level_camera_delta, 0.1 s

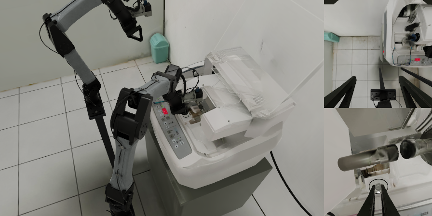R 101 818 662, 49 87 8, 14 1 -99, 14. L -109 601 933, 44 88 16, 35 0 -94, 92. Camera 1704, 0 77 64, 100 0 0

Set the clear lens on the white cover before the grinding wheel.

R503501500501501501498 L500500500
